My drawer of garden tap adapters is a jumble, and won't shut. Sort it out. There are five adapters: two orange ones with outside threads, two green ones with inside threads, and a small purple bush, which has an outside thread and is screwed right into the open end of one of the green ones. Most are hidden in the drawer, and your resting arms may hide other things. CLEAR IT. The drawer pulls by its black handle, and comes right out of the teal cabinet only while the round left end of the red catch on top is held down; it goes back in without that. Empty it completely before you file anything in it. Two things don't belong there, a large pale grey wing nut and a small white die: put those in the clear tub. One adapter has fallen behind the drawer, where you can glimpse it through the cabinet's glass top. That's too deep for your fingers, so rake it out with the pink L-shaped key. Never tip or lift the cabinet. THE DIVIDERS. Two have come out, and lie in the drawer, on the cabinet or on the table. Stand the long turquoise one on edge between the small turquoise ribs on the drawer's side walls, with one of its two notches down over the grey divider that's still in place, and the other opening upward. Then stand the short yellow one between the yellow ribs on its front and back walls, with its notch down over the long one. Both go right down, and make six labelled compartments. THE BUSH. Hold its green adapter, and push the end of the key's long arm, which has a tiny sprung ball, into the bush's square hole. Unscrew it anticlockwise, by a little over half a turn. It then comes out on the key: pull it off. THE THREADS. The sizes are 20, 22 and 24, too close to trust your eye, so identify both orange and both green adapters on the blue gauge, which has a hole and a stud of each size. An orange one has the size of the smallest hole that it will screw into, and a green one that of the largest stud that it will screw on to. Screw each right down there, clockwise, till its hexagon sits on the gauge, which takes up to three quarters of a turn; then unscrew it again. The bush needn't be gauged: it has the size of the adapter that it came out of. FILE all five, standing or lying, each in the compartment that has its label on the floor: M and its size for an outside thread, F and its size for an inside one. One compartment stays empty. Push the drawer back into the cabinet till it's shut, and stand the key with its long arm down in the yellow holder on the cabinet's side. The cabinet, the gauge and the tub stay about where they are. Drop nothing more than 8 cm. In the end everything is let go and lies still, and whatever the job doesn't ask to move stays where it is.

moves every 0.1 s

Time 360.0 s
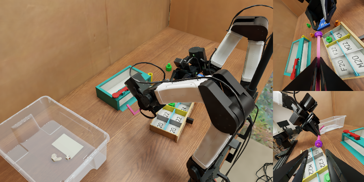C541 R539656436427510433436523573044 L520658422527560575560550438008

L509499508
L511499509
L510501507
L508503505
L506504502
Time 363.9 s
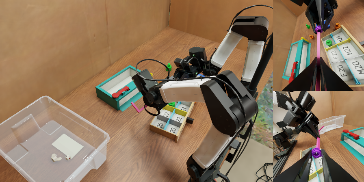C541 R540656436426511433437523574023 L524658425526561575561549438008

L492499497502502500494
L491498496
L493498496502503500494
L494499495502503500494
L494498496502503500494
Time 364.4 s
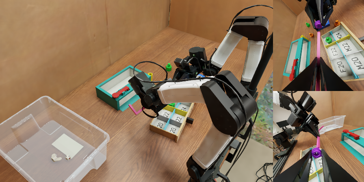C541 R540656436426511433436523574023 L522659423525562574561550438008

L495498497502503499494
L497497500503503499494
L498496502503503499494
L498496503503502499494
L498496503502502499494
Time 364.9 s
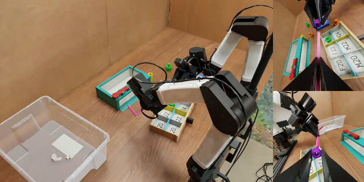C541 R540656436426511433436523574023 L521659421526562574560550438008

L498496502502502499494
L497496503
L498496502
L500498501
hold
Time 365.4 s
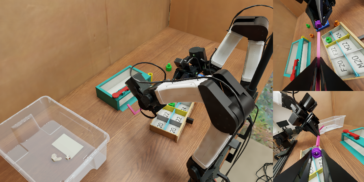C541 R540656436426511433436523574023 L521658422527560575560551438008

hold
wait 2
L490497493
L482495485
R499497501502503493490 L475492481
R500494501503506486490 L475491481503502502494
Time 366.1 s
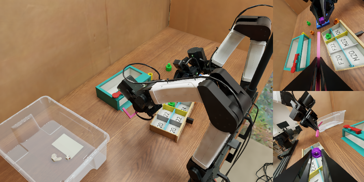C541 R540658436427515433439530573023 L515657417527562574563547438008

R500488502508508488490 L476490482504503503494
R498490502512508490490 L476490482504504504494
R499500502512508487490 L485493490504504504494
R500504502512509486490 L493496497504504505494
R499503503512509486490 L501499501502503503494
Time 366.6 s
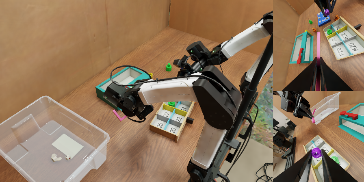C541 R544659435429542443459541581023 L507654411527560575561550438008

R500503503511509484490 L502500500
R499503504510509483490 L502500500
R499503504510510483490 L502500500
R500505504509511483490
R501508504508512482490
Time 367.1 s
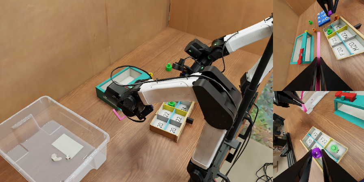C541 R547662434439564454476541588023 L507654411527560575560551438008

R501509504507512481490
R501508504507512481490
R501509504507513480490
R502511503507513479490
R502512503507514479490
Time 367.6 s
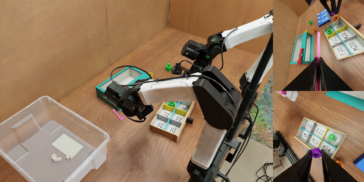C541 R552665433458585467500536593023 L507654411527560575560551438008

R502512503508514480490
R502512504508515480490
R502513503508515480490
R501513504510516481490
R501514503511516482490
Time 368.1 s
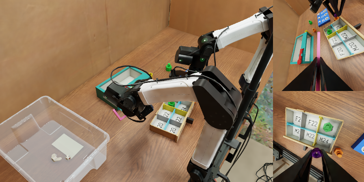C541 R555669433481596480522524595023 L507654411527560575560551438008

R500515504513517483490
R500516504514518484490
R499517505511515488490
R498516505509511493490
R498514504506508496490
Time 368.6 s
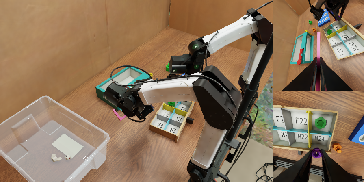C541 R556674433496600493538508592023 L507654411527560575560551438008

R498513502505506497490
R500514501504505497490
R500515501504504497490
R500516500503503497490
R502515500503503496490
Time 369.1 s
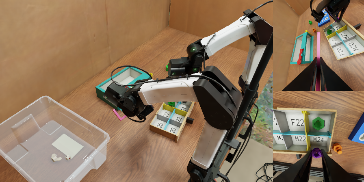C541 R556677434499600497543503590023 L507654411527560575560551438008

R502513500502502497490
R502510500502502497490
R502509500502502498490
R502509500502501498490
R502509500502501498490
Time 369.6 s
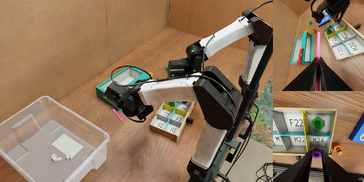C541 R556678434499600498544502590023 L507654411527560575560551438008

R502508500
R503506500
R503504500
R502502500
hold
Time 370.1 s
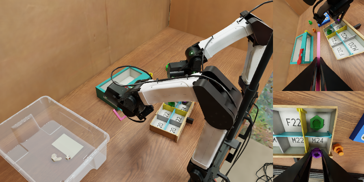C541 R556680434501600499544500590023 L507654411527560575560551438008

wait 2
R501509500
R501516500
R503521500
R503519500500501498490
R503514499
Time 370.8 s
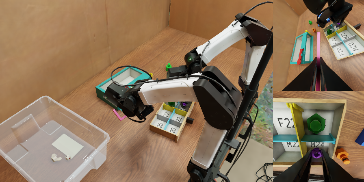C541 R557687434501600499545500589023 L507654411527560575560551438008

R501511499
R501509500
R500508500
R501507500
R500507500
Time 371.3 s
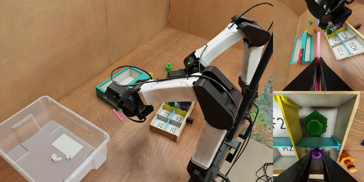C541 R557690434501600499545500589023 L507654411527560575560551438008

R500508500
R500507500
R501504500
hold
hold
hold
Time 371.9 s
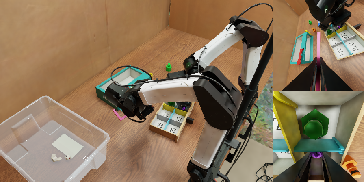C541 R557692434501600499545500589023 L507654411527560575560551438008

R501501500500500500514
R501501500500500500513
R500501500499500500509
R499501497
R499501497
R499501497
R500501497
R499501497
R499501497
R499501497
R499501497
R499501497
R499501497
R499501497
R495483497
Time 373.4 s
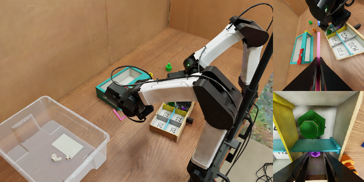C541 R557692435502600502545498589034 L507654411527560575560551438008

R491465496
R487451497498500502500
R481443497497500507500
R479444509497500508500
R478447521497500507500
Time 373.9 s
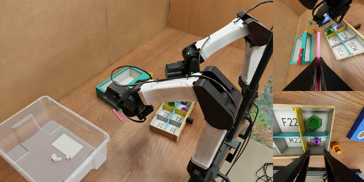C541 R557680435506600502545495589034 L507654411527560575560551438008

R475462533497500507510
R474475539498499506510
R477485537498498504505
R478492536498496502508
R478494537498496501508
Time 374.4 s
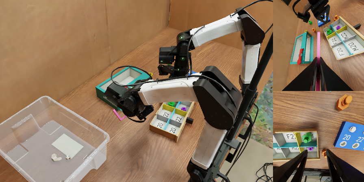C541 R548672449502600501548498588048 L507654411527560575560551438008

R476492538498496502500
R475492539498497502508
R476492540498497502508
R476493539498497502500
R477499538498497503506
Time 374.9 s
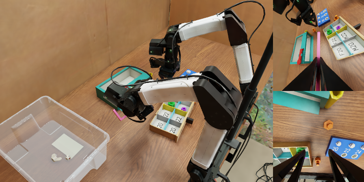C541 R539672466503600500548498588060 L507654411527560575560551438008

R479502535499497503506
R483504530499497502500
R485503525499497502500
R489504518499498502500
R493505513499498502500
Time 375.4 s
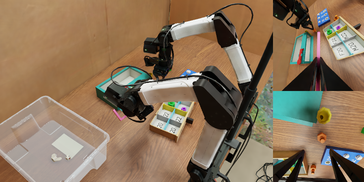C541 R534676475503600500546499589064 L507654411527560575560551438008

R495505510499499502500
R495504509499499503500
R496505508
R498507507
R501509506
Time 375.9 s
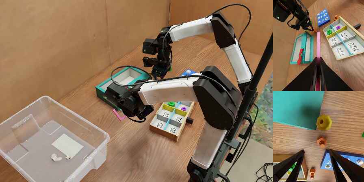C541 R532679476501600501545499589064 L507654411527560575560551438008

R502510506
R503508506
R503505505
R503502504
R502501504
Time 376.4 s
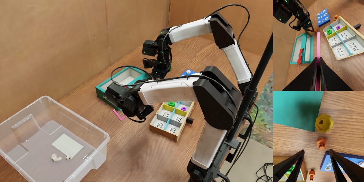C541 R532681477501600501545499589064 L507654411527560575560551438008

R502501504
R502501504
R502501504
R501501502
hold
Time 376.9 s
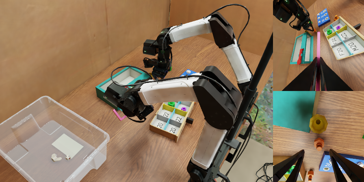C541 R533681478502600500545499589064 L507654411527560575560551438008

hold
hold
hold
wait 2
R500503501
R501505502
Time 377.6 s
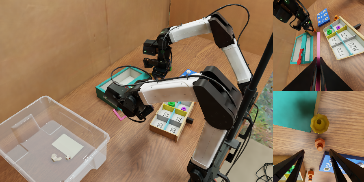C541 R532682478501600499545500589064 L507654411527560575560551438008

R502508503
R503509503
R503508503
R502505502
R502503501
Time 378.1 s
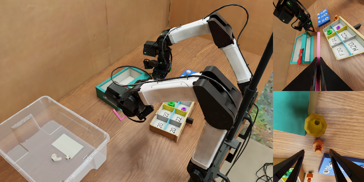C541 R533684479501600499545500589064 L507654411527560575560551438008

R501502500
hold
hold
R501505500
R501509500
R501510500
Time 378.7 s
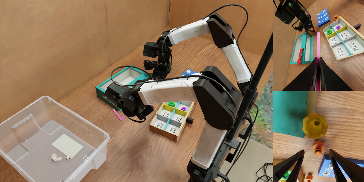C541 R533686479501600499545500589064 L507654411527560575560551438008

R501510500
R501509500
R501509500
R501509500
R502508500
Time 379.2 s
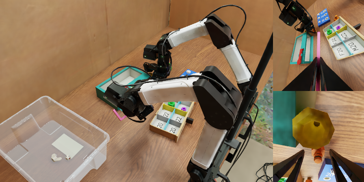C541 R533689479501600499545500589064 L507654411527560575560551438008

R501505500
R501503500
hold
hold
hold
R501501500500500500460
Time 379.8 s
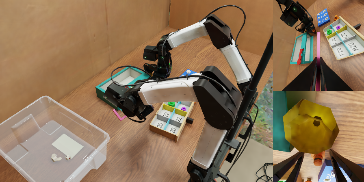C541 R533691479501600499545500589054 L507654411527560575560551438008

R500500500500500500460
R500500500500500500460
R500499500500500500470
R500499500500500500471
R500499500500500500471
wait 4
R499485501
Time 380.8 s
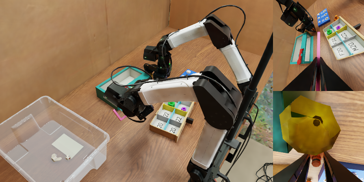C541 R534691479502600499545500589030 L507654411527560575560551438008

R497470502500498500490
R492455504501497502490
R485456506502497505490
R490454504502491506490
R497449502502486506490
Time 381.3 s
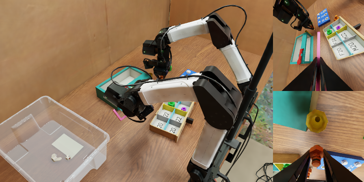C541 R535681478507600497540500592030 L507654411527560575560551438008

R497451502502485506490
R503454501503482508490
R512462498503478509490
R522472495502478506490 L504505514497498497494
R523481495501478505490 L508510527493495494494
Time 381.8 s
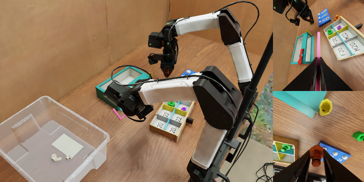C541 R541671477505600498518501598030 L507654413526560576559552438008

R521487496501480504490 L511516537489492491494
R514488497501485503490 L507517524489492490494
R514488496501486504490 L504520524487489489494
R517488496502485505490 L502518530487489491494
R523488495502483504490 L505519540487489491494
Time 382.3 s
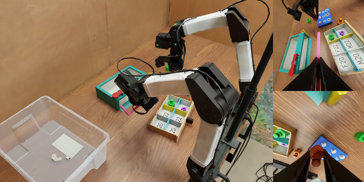C541 R550672475506600497499503600030 L513660425529566570568537437008

R514487497502487505490 L499512529490490494494
R514488497502486504490 L498511530490489494494
R517490497501485504490 L498511535490488494494
R523490495501483504490 L502514544489489493494
R514489498502487505490 L499512531491490495494
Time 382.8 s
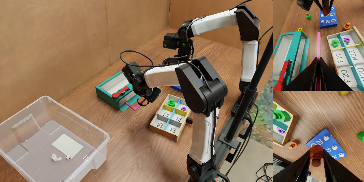C541 R557671474506600497483504598030 L517664436530571564575524439008

R513490497502487504490 L498512532491490495494
R515493496501485504490 L499511537490489495494
R521494495501483503490 L503514545489489494494
R513493497502487504490 L502513530491491495494
R511499497502485504490 L501519527491491496494
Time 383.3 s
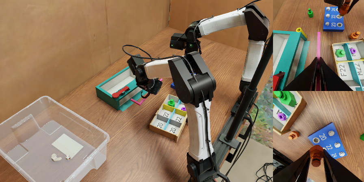C541 R565671472504600498465504594030 L520669450530576558582510444008

R513506497501483504490 L500524529491490496494
R516508496501484502490 L502524531492492496494
R510513498501487503490 L501531523493493497494
R504517499502490504490 L497532516496494499494
R503514499501494503490 L495528512497496501494
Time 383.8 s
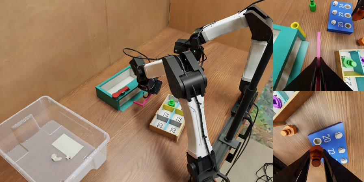C541 R569679471503600499451503587030 L521679457531578554586501450008

R502505498500496501490 L497527508497497501494
R500499500 L498526506
R498498500 L499525505
R498498500 L500527501497499501494
R498498500 L502527499497499500494
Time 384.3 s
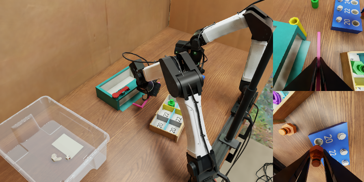C541 R570680470503600499449503586030 L520684459529578556587502451008

R498498500 L502527497496499500494
R498498500 L502525497496499500494
R499498500 L502524498496499500494
R499498500 L502524498497499501494
R499498500 L502522498496499501494
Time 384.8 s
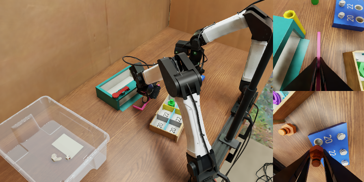C541 R570680471503600499448503586030 L520688459529578556587502451008

R499498500 L502520497496500500494
R499498500 L502517498496500500494
R500498500 L502516498497500500494
R500498500 L502515499497500501494
L502514499497500501494
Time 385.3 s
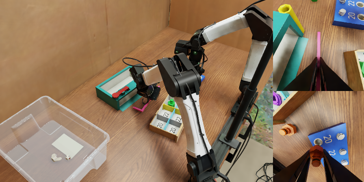C541 R570680470502600499448502586030 L520689459530578555587501451008

L501512499
L500507500
L499502501
hold
hold
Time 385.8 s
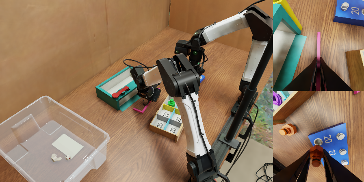C541 R570680470502600499448502586030 L520692458529580553587501451008

hold
hold
hold
R499503500 L500500500500500499518
R499506500 L500500500500500499518
R500508500 L500500500500500499513
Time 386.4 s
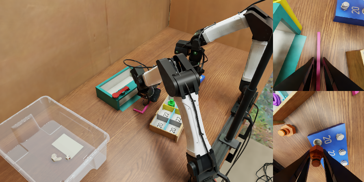C541 R569680471501600499448501586030 L520693458529580553587501451024

R501510499
R501511499
R501512499
R501510498
R502509498499501497490
